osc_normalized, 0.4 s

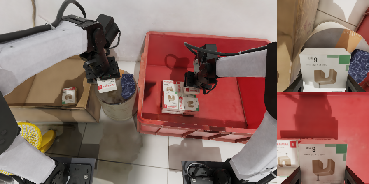R 384 -239 111, 28 -3 -96, -7 -100 1, 65. L 327 135 240, 8 0 -100, 26 -96 2, 65. Camera 46 6 730, 43 1 -90, 3 -100 0

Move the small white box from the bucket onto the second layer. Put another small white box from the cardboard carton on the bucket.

[-0.006, 0.000, -0.112, 0.000, 0.001, -0.003, -0.17, -0.002, 0.007, -0.078, 0.020, -0.025, 0.001, -0.17]
